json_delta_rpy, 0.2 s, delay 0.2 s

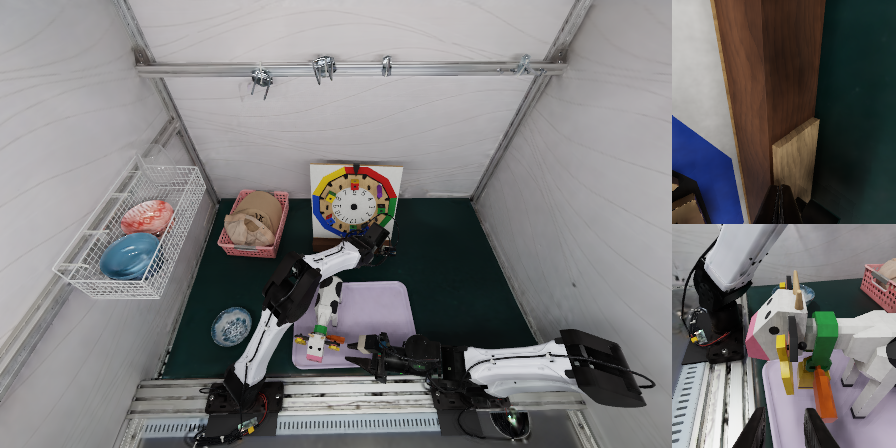R 70 21 146, 21 94 -27, 98 -22 2, 27. L 453 -37 56, 65 -4 -76, -76 4 -65, 0. Camera -121 64 881, 64 -1 -77, -2 -100 0

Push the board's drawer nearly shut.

{"right": {"grip": 0.31}, "left": {"position": {"x": -13.5, "y": 1.3, "z": 22.4}, "rotation": {"roll": -1.8, "pitch": -2.7, "yaw": -0.7}}}
